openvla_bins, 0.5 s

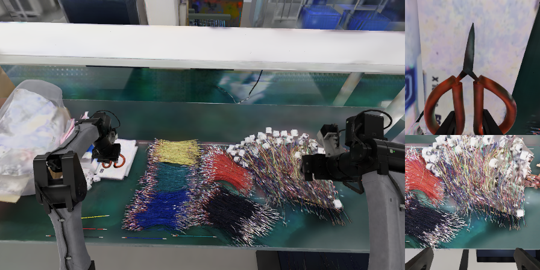R 336 103 615, 1 26 97, 100 3 -2, 92. L -391 112 922, -4 57 82, 100 -3 7, 30. Camera 820, 2 -68 -74

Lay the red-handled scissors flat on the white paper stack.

128 128 128 128 128 128 255 128 135 137 128 129 129 75
